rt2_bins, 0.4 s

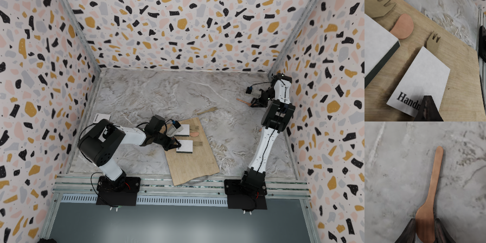R 488 -419 14, 11 40 -91, 96 -28 -1, 25. L 198 22 40, -2 -80 -60, -75 -39 54, 0. Camera -190 14 960, 50 -1 -87, 2 -100 2

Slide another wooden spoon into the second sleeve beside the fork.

0 128 128 128 129 128 128 229 128 128 128 128 128 128 255
